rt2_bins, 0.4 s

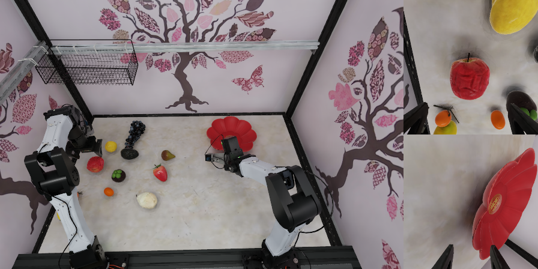R 416 -199 73, 67 -5 -74, 74 -3 67, 45. L 413 432 107, -1 0 -100, 9 -100 0, 94. Camera -126 -54 888, 64 -1 -77, -2 -100 0

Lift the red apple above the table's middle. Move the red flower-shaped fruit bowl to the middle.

0 127 129 129 128 128 129 134 128 128 128 128 128 128 0
